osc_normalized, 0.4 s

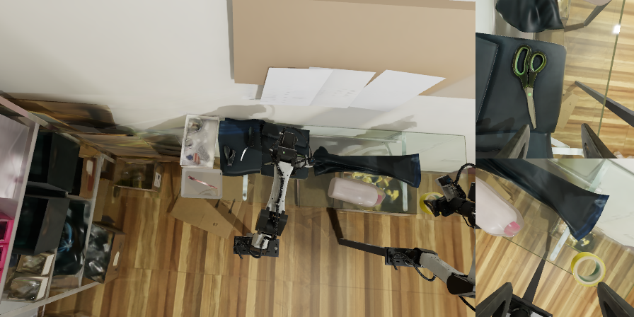R 260 -343 248, 33 18 -93, 49 -87 0, 88. L 355 236 166, -2 -31 -95, -99 -11 6, 53. Camera 124 442 1499, 19 2 -98, 7 -100 0

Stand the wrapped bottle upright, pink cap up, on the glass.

[-0.020, 0.178, -0.197, -0.036, 0.027, 0.437, -0.75, 0.000, 0.000, 0.000, 0.000, 0.000, 0.000, -0.14]
